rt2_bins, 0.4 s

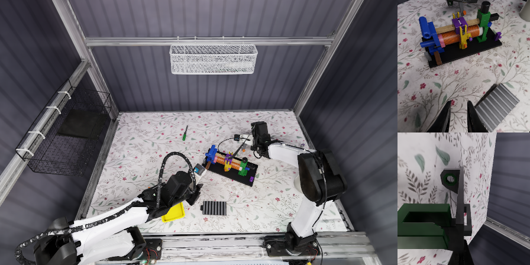R 475 -252 90, 74 -22 -64, 63 -10 77, 4. L 207 56 134, 55 -56 -61, -72 -70 -1, 21. Camera -123 62 872, 63 -1 -78, -2 -100 0

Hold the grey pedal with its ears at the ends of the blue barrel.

0 128 128 123 127 128 128 255 128 128 128 128 128 128 199
